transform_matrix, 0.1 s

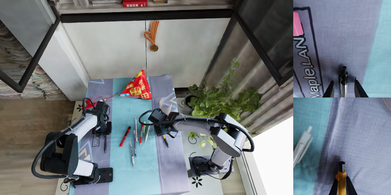R 214 -66 20, 22 8 -97, 27 -96 -2, 10. L 224 262 17, 0 0 -100, 1 -100 0, 29. Camera -95 32 933, 51 -3 -86, -8 -100 -1
right matrix: 0.938 0.267 0.220 0.214 0.256 -0.964 0.077 -0.066 0.233 -0.016 -0.972 0.020; gripper: 0.010
left matrix: 1.000 0.011 0.003 0.224 0.011 -1.000 -0.001 0.262 0.003 0.001 -1.000 0.017; gripper: 0.029

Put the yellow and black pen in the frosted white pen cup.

right matrix: 0.929 0.266 0.257 0.218 0.246 -0.963 0.110 -0.061 0.277 -0.039 -0.960 0.078; gripper: 0.000
left matrix: 0.997 0.003 0.074 0.228 0.005 -1.000 -0.027 0.261 0.074 0.028 -0.997 0.041; gripper: 0.030
